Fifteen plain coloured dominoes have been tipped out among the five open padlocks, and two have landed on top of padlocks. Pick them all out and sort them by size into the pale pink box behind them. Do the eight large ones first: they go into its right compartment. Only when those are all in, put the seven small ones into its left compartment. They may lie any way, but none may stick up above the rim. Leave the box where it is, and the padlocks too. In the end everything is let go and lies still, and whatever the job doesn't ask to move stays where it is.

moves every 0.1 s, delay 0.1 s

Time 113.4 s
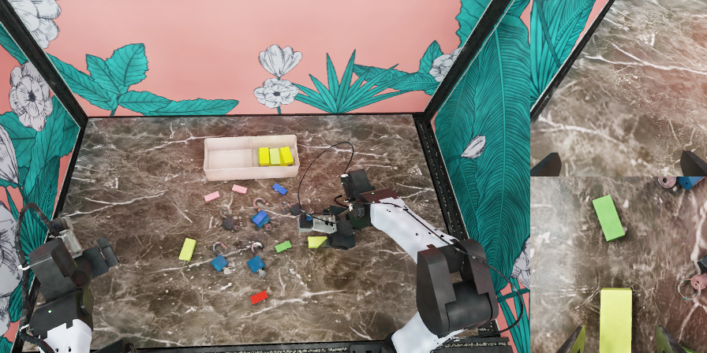C561 R538725326452588498496500600054 L395700308466567566589500545090

hold
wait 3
R499504500
R498508499
R498511498
R499510500
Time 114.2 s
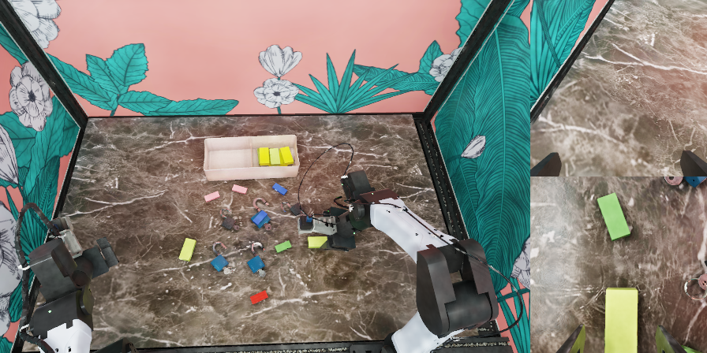C561 R538726324453588496496502600054 L395700308466567566589500545090

R499509502
R498509504
R498510503
R498511503
R498507503
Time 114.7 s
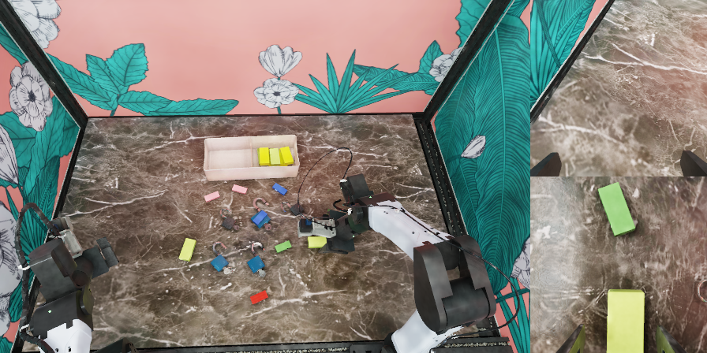C561 R538729324453588496496502600054 L395700308466567566589500545090

R498504503
R498502503
R499502502
R499502502
R499502501
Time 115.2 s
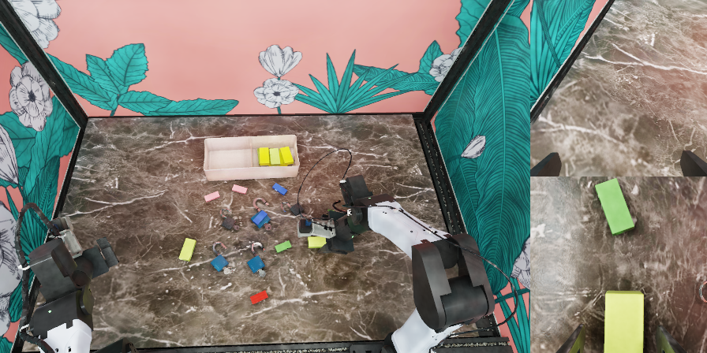C561 R538730324452588497496501600054 L395700308466567566589500545090

R499502501
hold
hold
R500501500500501500461
R500500500500501500461
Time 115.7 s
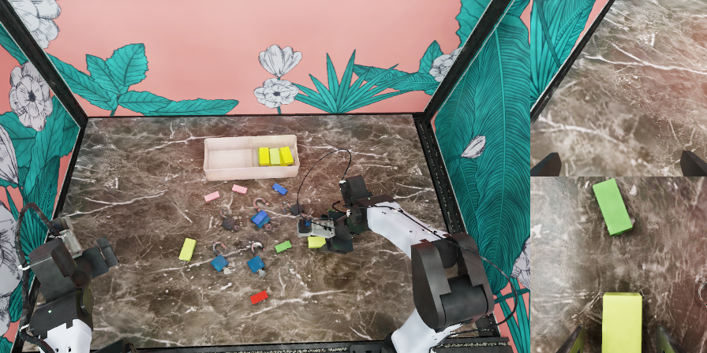C561 R538730325452588498496500600045 L395700308466567566589500545090

R500500500500500499480
R500500500500500499489
R500500500500500499489
R501500500500500499489
hold
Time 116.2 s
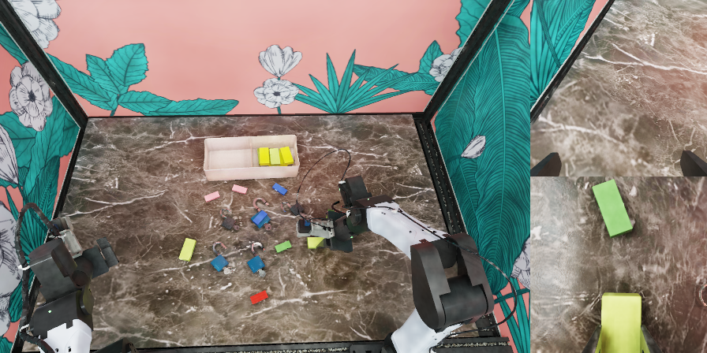C561 R537730324452588498496501600028 L395700308466567566589500545090

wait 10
R500488506503500500490
R498476512506500501490
R497463514508500502490
R495451513509501503490
R491449515507505504490
R489452517505510504490
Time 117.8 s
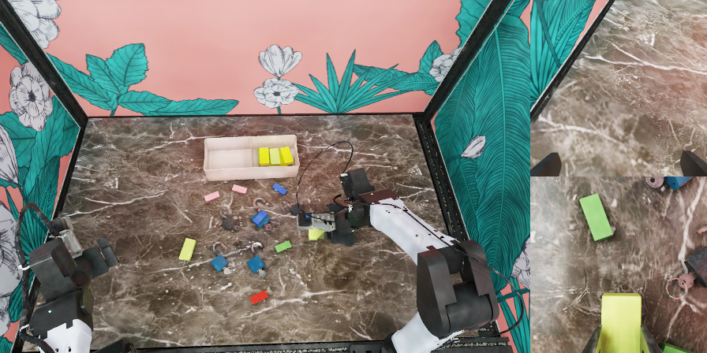C561 R537720329453588505498493600028 L395700308466567566589500545090

R486464520502515503490
R486471522500518503490
R486477526500521503490
R486482530500522503490
R486487533501524503490
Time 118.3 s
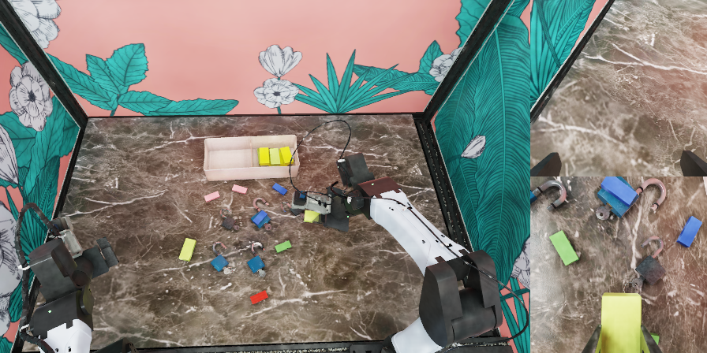C561 R533711337455588516518491598028 L395700308466567566589500545090

R485489536502524503490
R485486539504526503490
R484482542506527504490
R484480544507528504490
R484480544508528504490
